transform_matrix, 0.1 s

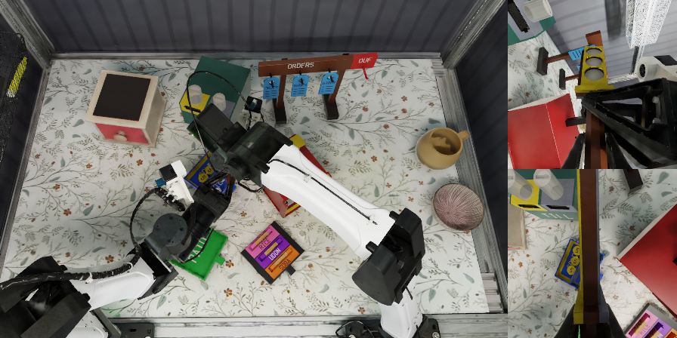R 349 26 189, 45 8 -89, -21 -96 -19, 18. L 308 41 186, 83 -55 -2, -11 -21 97, 18. Camera 1 2 928, 40 -1 -92, -1 -100 1
right matrix: 0.869 -0.212 0.448 0.349 -0.275 -0.958 0.080 0.026 0.412 -0.193 -0.891 0.189; gripper: 0.018
left matrix: 0.540 -0.113 0.834 0.308 0.807 -0.214 -0.551 0.041 0.241 0.970 -0.024 0.186; gripper: 0.018

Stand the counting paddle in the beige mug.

right matrix: 0.872 -0.213 0.441 0.349 -0.275 -0.958 0.080 0.027 0.405 -0.191 -0.894 0.188; gripper: 0.000
left matrix: 0.541 -0.114 0.833 0.307 0.806 -0.215 -0.552 0.040 0.242 0.970 -0.025 0.186; gripper: 0.036
